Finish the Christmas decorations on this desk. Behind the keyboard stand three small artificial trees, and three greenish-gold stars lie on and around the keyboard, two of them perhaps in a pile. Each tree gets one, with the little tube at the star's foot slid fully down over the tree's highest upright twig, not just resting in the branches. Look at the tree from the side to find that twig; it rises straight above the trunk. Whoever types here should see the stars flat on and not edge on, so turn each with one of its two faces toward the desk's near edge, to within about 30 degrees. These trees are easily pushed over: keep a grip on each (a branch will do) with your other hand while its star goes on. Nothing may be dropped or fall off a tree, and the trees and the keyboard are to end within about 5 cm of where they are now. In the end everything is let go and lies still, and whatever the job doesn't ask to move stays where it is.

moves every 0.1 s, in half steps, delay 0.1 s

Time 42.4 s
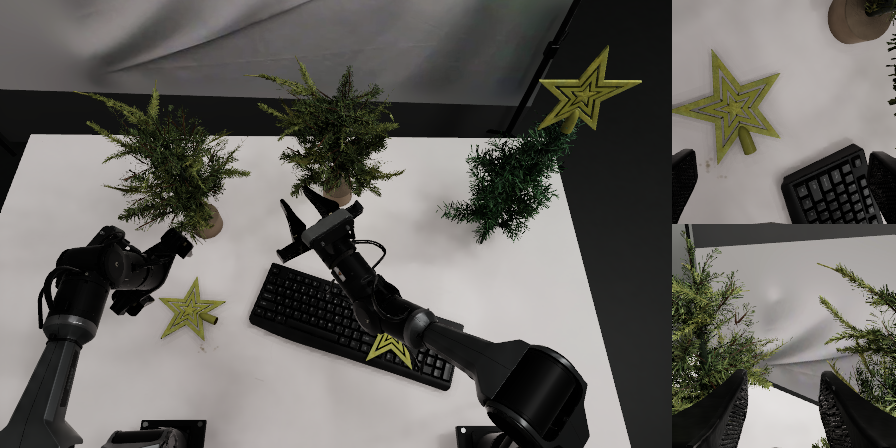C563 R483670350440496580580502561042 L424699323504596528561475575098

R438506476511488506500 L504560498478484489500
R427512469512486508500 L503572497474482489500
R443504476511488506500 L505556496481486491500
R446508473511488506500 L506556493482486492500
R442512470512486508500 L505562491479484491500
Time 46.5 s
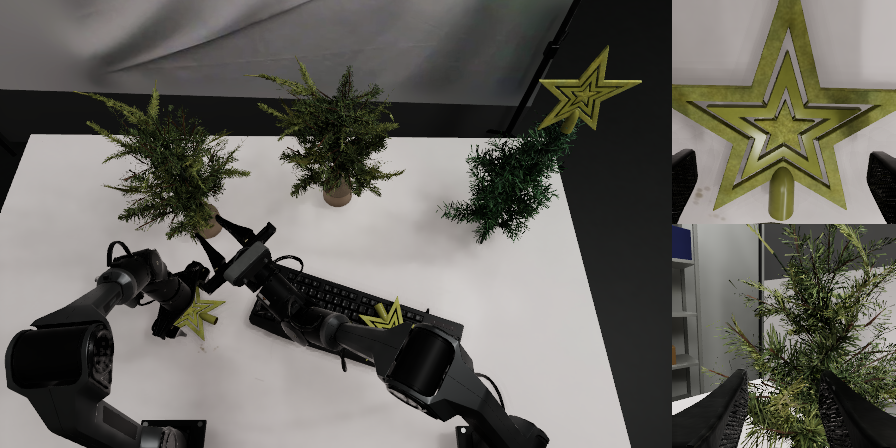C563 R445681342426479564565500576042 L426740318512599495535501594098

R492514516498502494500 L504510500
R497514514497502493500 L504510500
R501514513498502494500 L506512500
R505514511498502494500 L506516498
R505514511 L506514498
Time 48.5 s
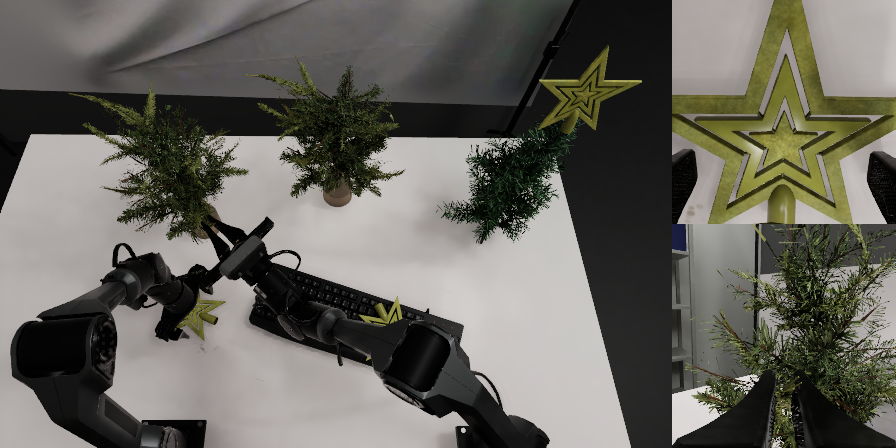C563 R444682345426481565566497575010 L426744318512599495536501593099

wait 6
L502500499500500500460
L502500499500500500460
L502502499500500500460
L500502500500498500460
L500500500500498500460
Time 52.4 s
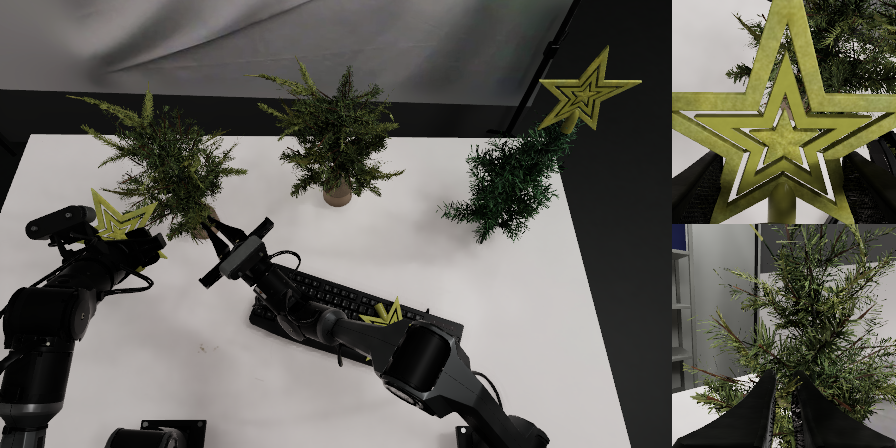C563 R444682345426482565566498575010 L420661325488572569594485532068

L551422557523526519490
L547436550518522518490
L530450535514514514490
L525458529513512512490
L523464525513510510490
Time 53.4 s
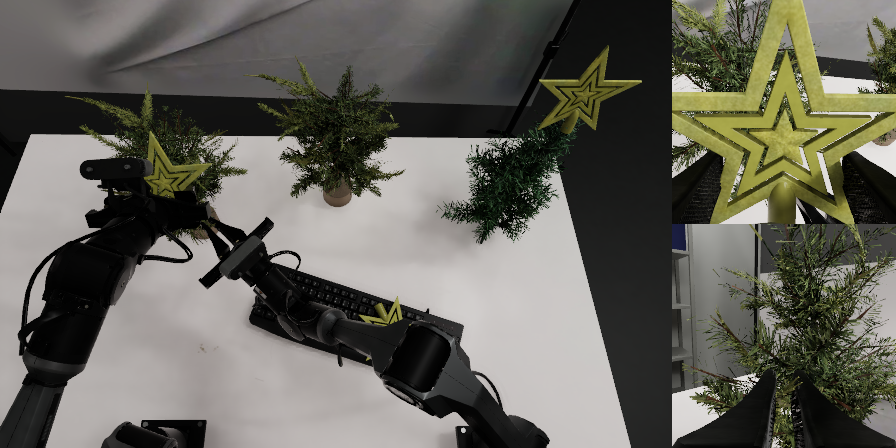C563 R444682345426482565566498575010 L437649339498562578600496506068

L505470513509504507490
L505470513510504504490
L505470511510504504490
L501470508510502504490
L496472506508500503490
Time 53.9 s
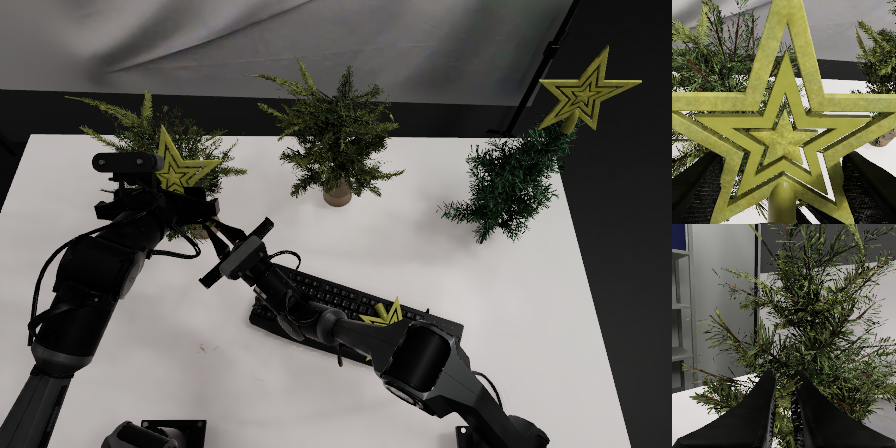C563 R444683345426482565566498575010 L440649341499561579600498502068

L493472503508500503490
L491474504508498503490
L490476502507498501490
L492474501507498501490
L492478501505498502490
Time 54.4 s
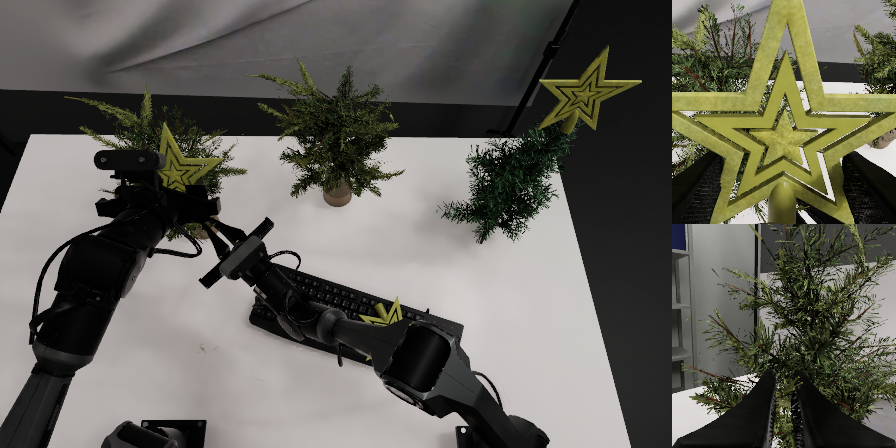C563 R444683345426482565566498575010 L440648342499560580600499502068

L494486500
L495494498
hold
hold
hold
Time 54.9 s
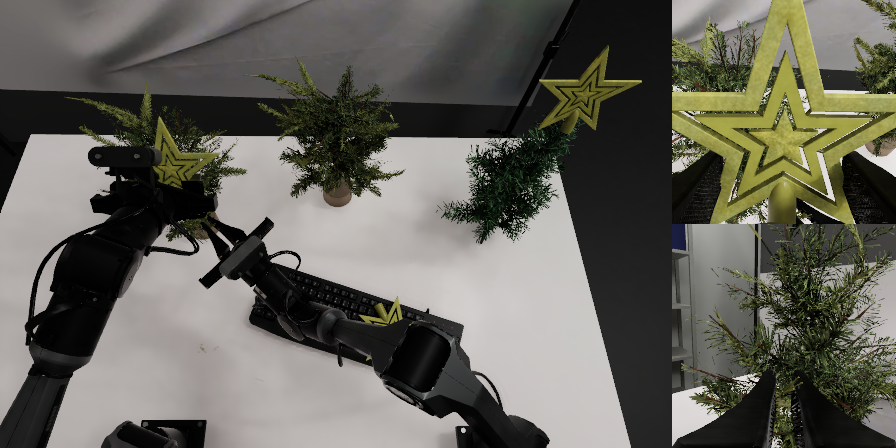C563 R444683345426482565566498575010 L440645342498558582600500502068

hold
hold
hold
L493470509508504499490
L485440517516506498490
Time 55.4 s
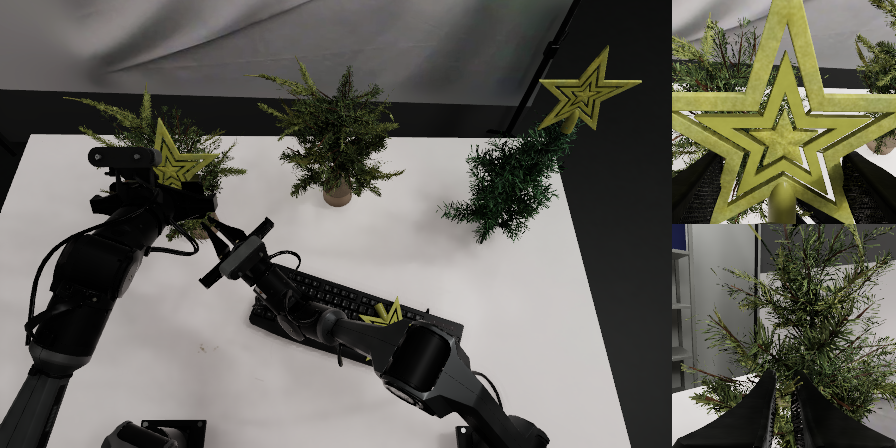C563 R444683345426482565566498575010 L439645342498558581600500502068

L481424534522506495490
L481424549526506494490
L479438565524506495490
L477450576522506495490
L485470558516504498490
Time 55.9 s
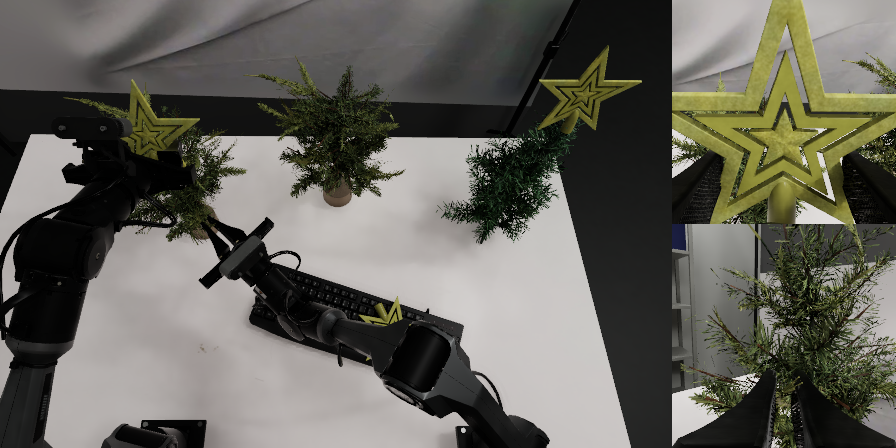C563 R444683345426482565566498575010 L435631350501546589600499499068

L481478560516502498490
L474478567518500497490
L478482557514500497490
L478486552512500497490
L477488550512500497490
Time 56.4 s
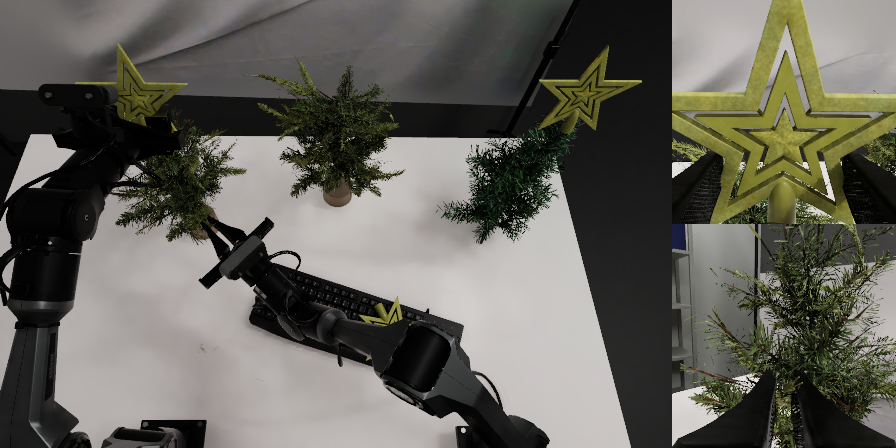C563 R444683345426482565566498575010 L430627362503537593600499498068

L474488552514498498490
L474492552514498498490
L475494549513498499490
L474496547512498497490
L477504538510498498490
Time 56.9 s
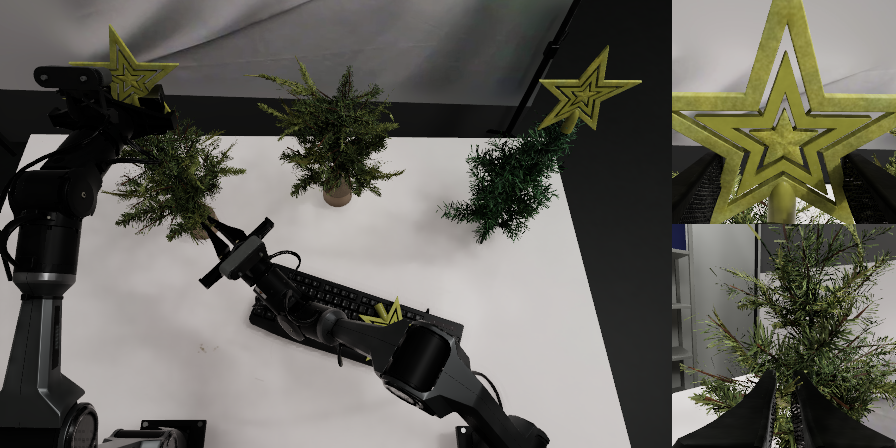C563 R444683345426482565566498575010 L426627371502531595600500498068

L482510529508498499490
L488518518506498498490
L490528513
L491536510
L492534507
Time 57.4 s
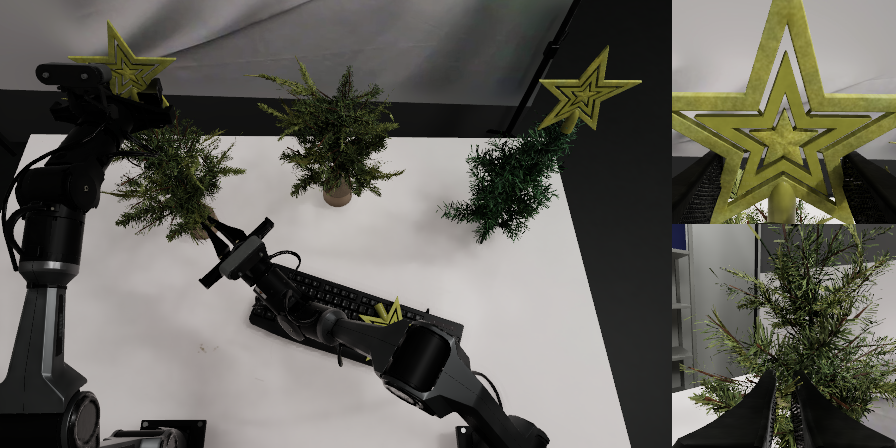C563 R444683345426482565566498575010 L424629375502528596600501498068

L493530503
L494528500
L493528499
L493538499
L493544499
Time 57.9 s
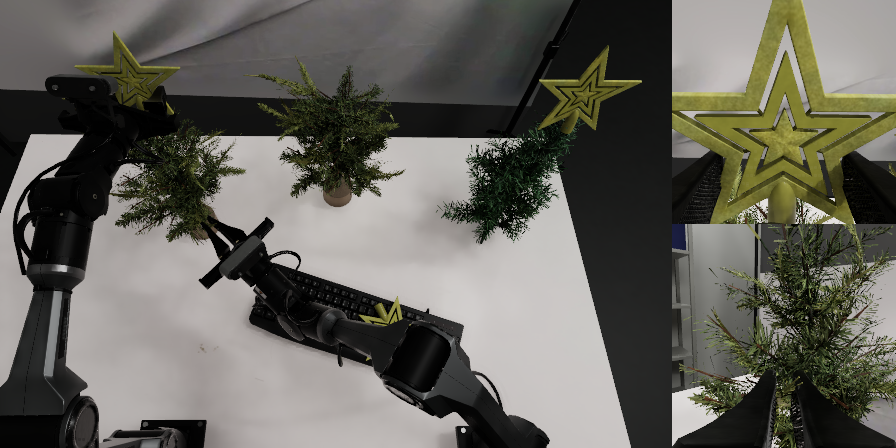C563 R444683345426482565566498575010 L424633375502525597600501498068

L494542500495498498490
L494546502492498497490
L493538503
L493536503
L493536503
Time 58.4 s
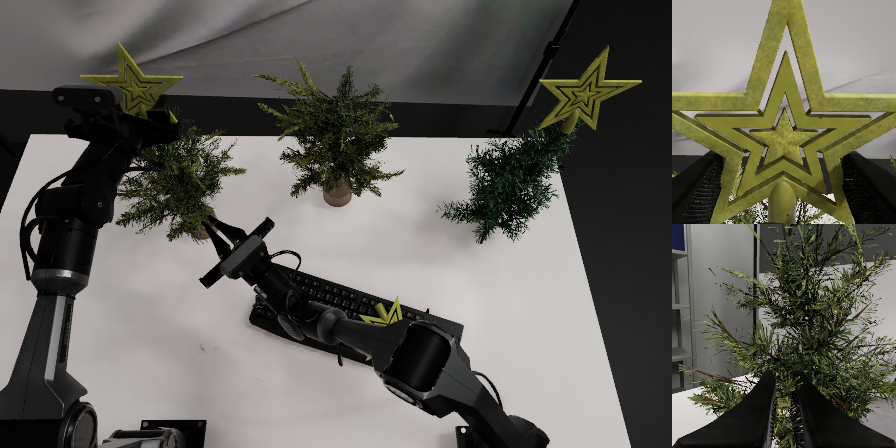C563 R444683345426482565567499575010 L424637375502526597600500498068

L493538503
L493534503
L493530503
L493526503
L493526503
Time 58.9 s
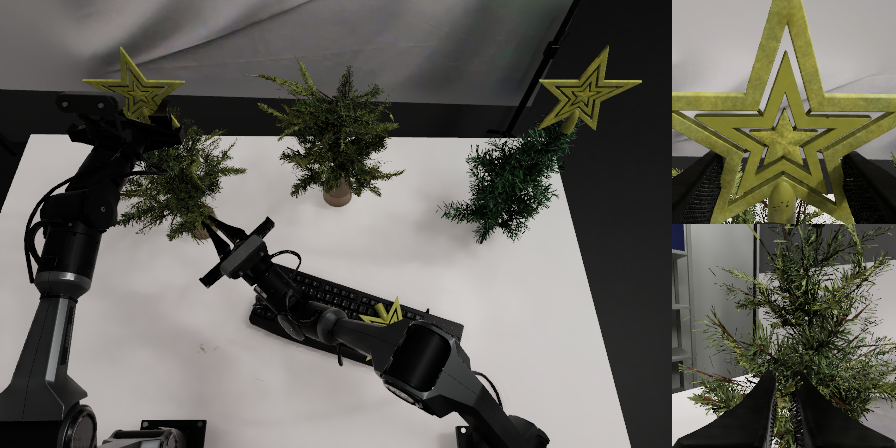C563 R444683345426482565567499575010 L424639374502525597600500498068

L493526503
L493526503
L493526503
L493524503
L494520502
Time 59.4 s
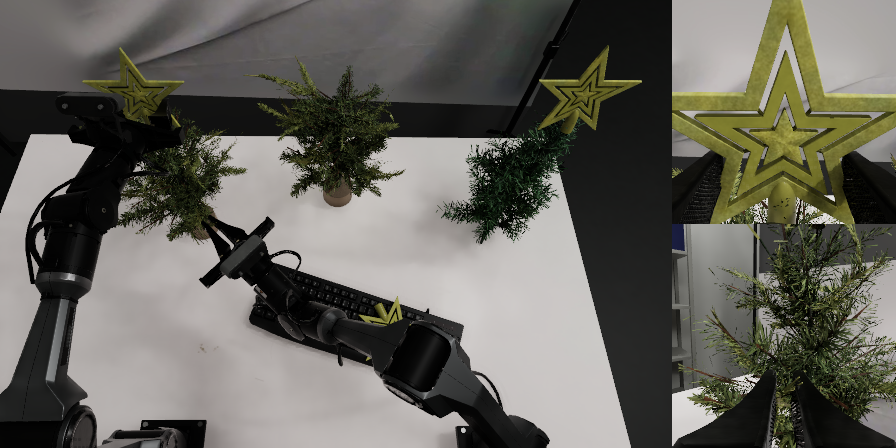C563 R444683345426482565567498575010 L424639374502524597600499498068

L494520502
L494520502
L498508501498500501490
L500498500
L500494500500500500490
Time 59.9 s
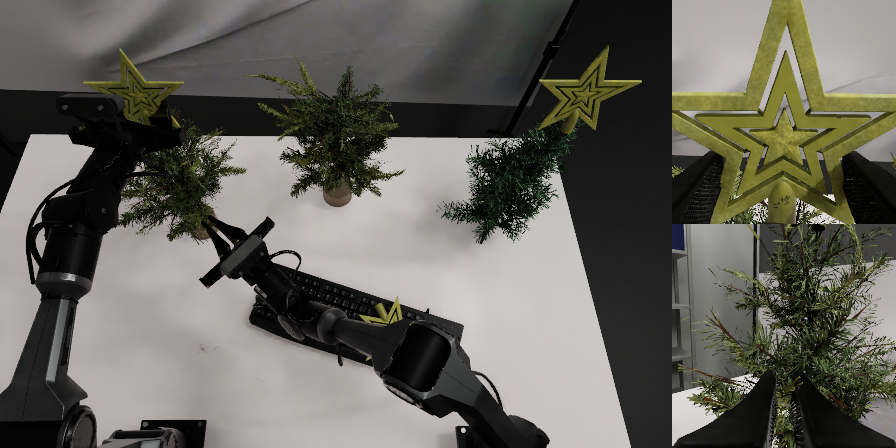C563 R444683345426482565567498575010 L424640374502524597600499499068

L500494500
L500496500
L500496500500500500532
L500496500500500500532
L500496500500500500526
R502500504 L504486498504500500507
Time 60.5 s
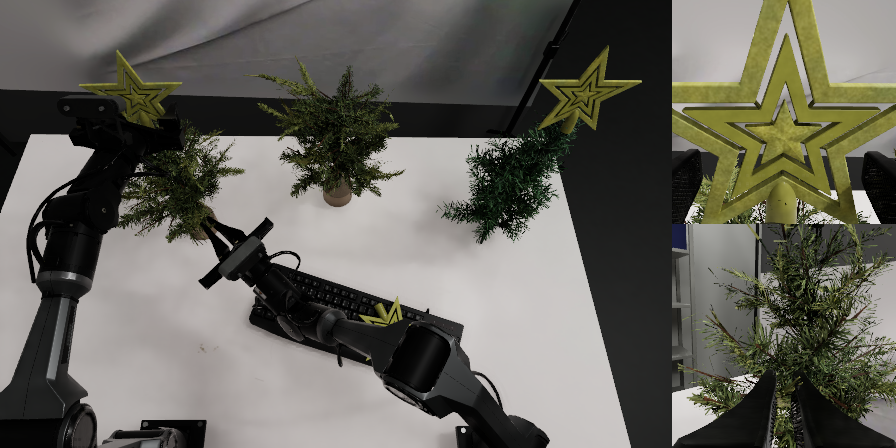C563 R444683344426482565566497575010 L424642375502527596600499499095

R505500507 L504478498
R505500507 L504480498
R505500507 L501480497
R505500507 L501486497
R504500505 L501496497
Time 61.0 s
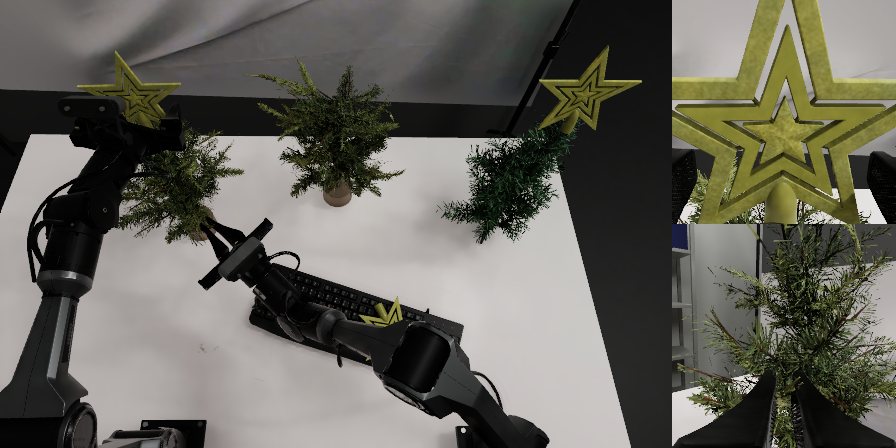C563 R444683344426482565566497575010 L423642375501527596600499499099

R502500504 L501504497
L501514497
L504516498
L504510498
L503502497
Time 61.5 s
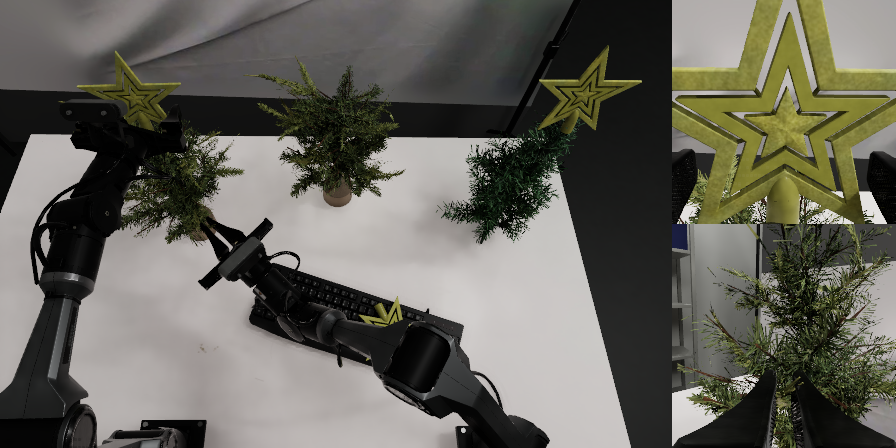C563 R444683344426482565566498575010 L423643375501525597600499500099

hold
hold
hold
hold
hold
R501500502501500502532 L502496484
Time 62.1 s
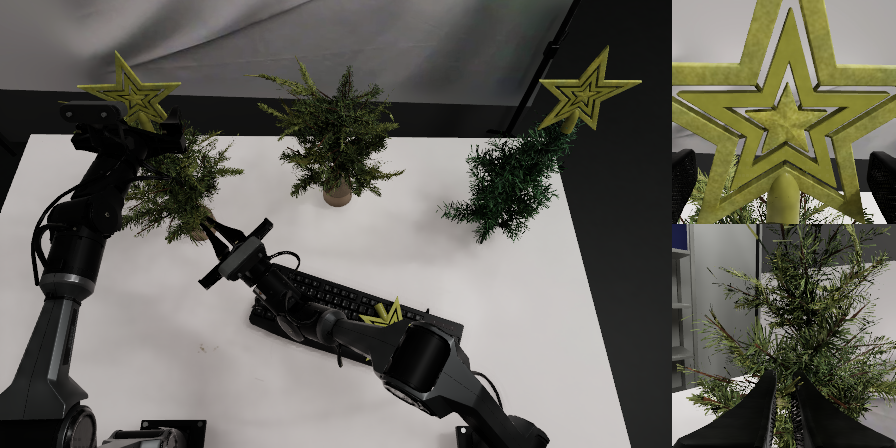C563 R444683344426482565566498575010 L423643374501525597600499500099

R501500502501500502532 L501494471
R500496500503500501523 L500488452
R502480499507500501500 L501486439
R515476489508500503500 L518484432497508503460
R526480479508500503500 L532482431496514506460
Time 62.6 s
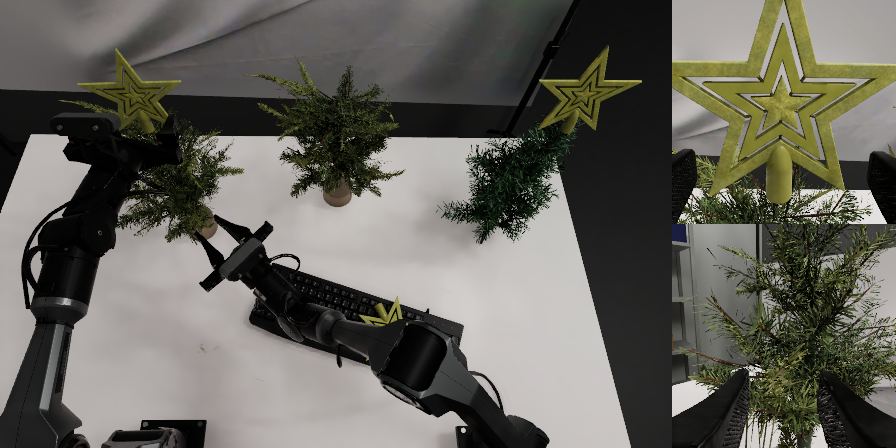C563 R443686344425485565565500576040 L424640366501522597600499499092

R525482481506502504500 L530490453494512507460
R529486475506502504500 L552500470492518507474
R537488470 L571506479489526509487
R539488469 L576506484489528511500
R538488471507500491540 L580510484487532512500
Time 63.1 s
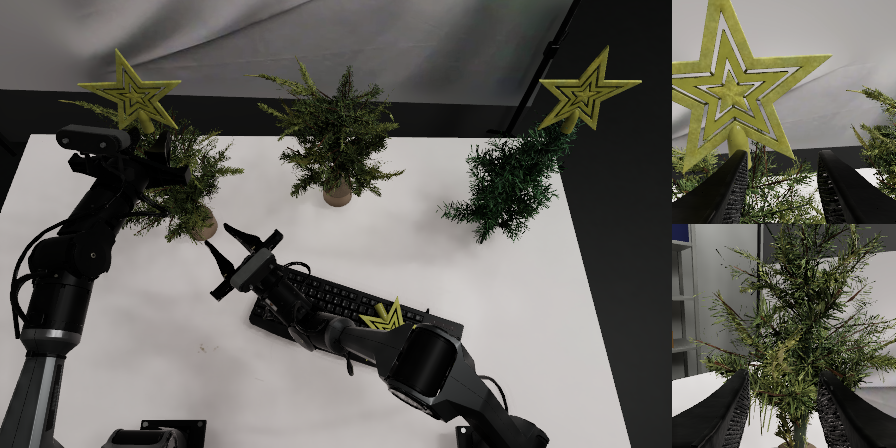C563 R449687340425484565566498575040 L433638358511526596599503487040

R536490472509498481540 L584514489485534511500
R528488478511498478540 L570516493486528508500
R519494483512498471526 L572530496481530508500
R518498491514498466513 L577542499480532508500
R516498496512498471500 L566538499481526508500
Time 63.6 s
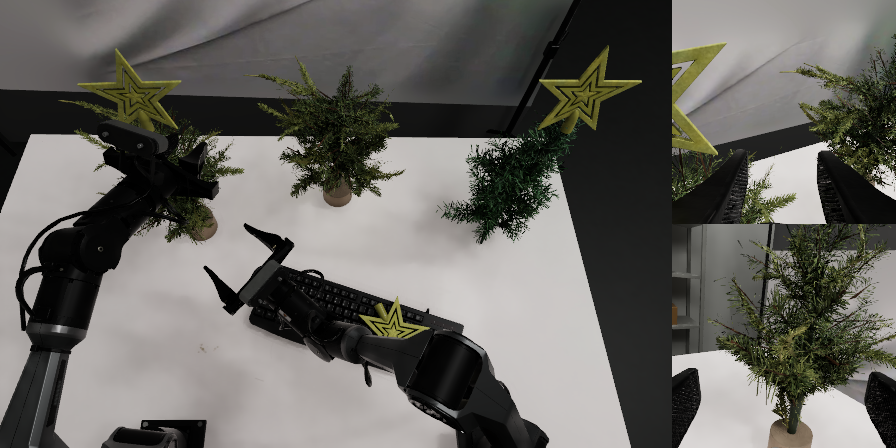C563 R454687334422492562563486577097 L447640356529534589594507467040

R516500496513496469500 L567544500480528508500
R516502496513496464500 L571546503478530509500
R514500497513496469500 L560540504481528508500
R516502496513496469500 L561548507480530508500
R519506492514494466500 L563554511479532507500
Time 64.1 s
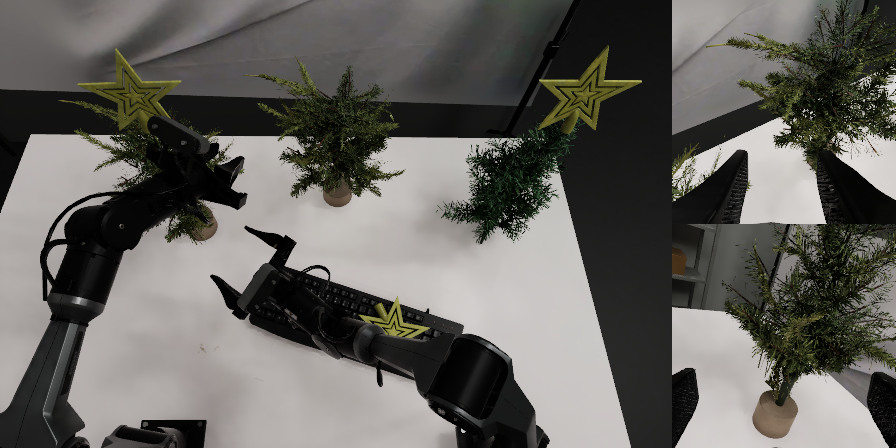C563 R456689332419506559554468577099 L460648356542547578586507449040

R517506495512494471500 L556546510481526506500
R519506494512494471500 L554554517479526507500
R521508493512494471500 L551558524480526508500
R523508493512494471500 L548560528480526508500
R523508493514492471500 L541566537482524509500
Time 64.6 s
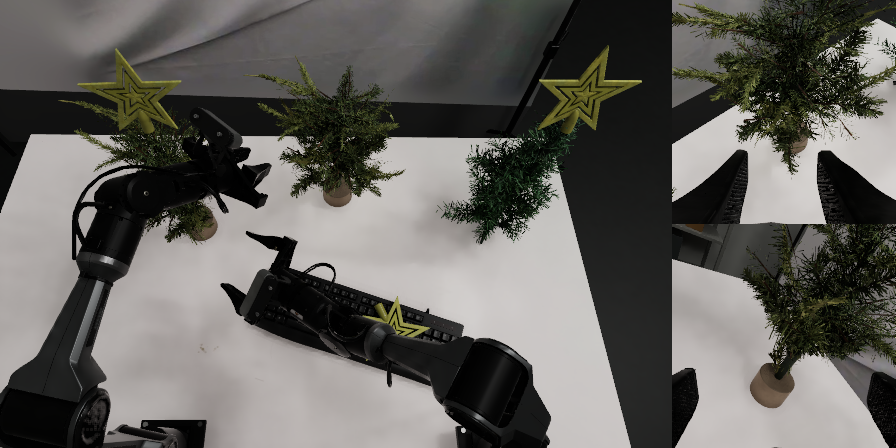C563 R458691330419519555542453578099 L469658361552558563576504435040

R525508492514492471500 L532566545484522509500
R525510492511492469500 L526566552486520508500
R519506494509494479500 L517548536489514505500
R525510492511492474500 L509526516493508503500
R532514489514490466500 L503510501
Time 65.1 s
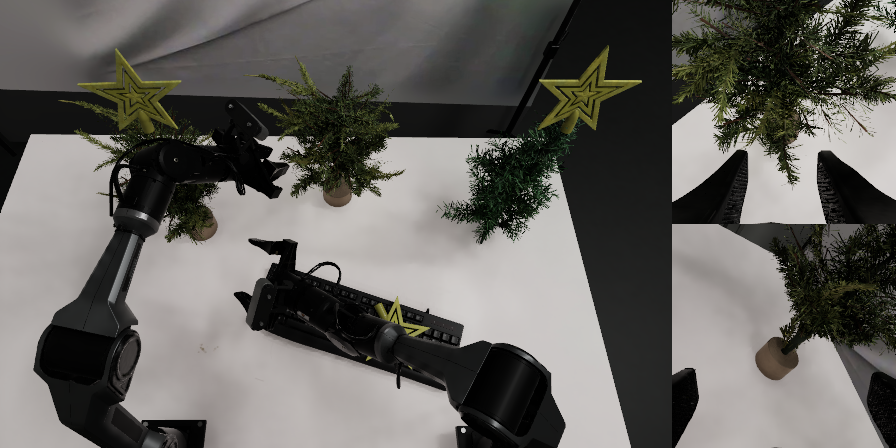C563 R462694327420532552526441576099 L475670370556566551567501426040

R541520485516486459500 L502500499
R546524481517484456500 L501502497
R551528481515484457500
R551528481516482455500 L499504498
R553528482514482455500 L500504500
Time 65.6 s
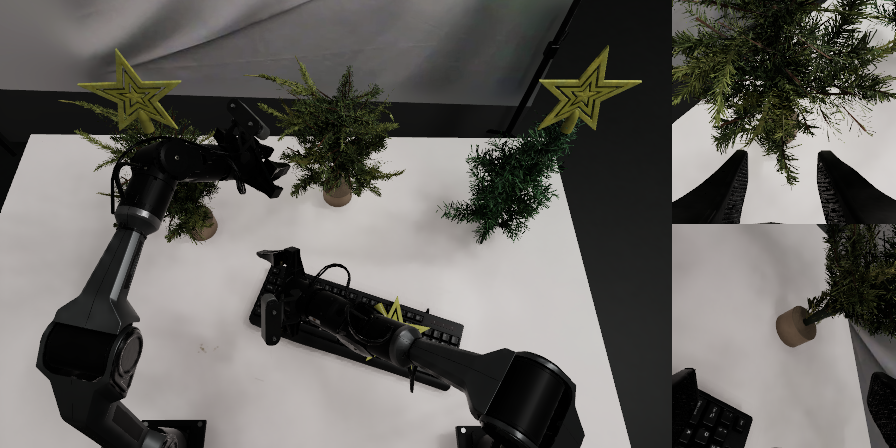C563 R469700323426549547499431572099 L476670370556566550566501425040

R557528481514482455500
R561530479514480455500
R563530480512480456500
R566530482512478456500
R568530481510478457500
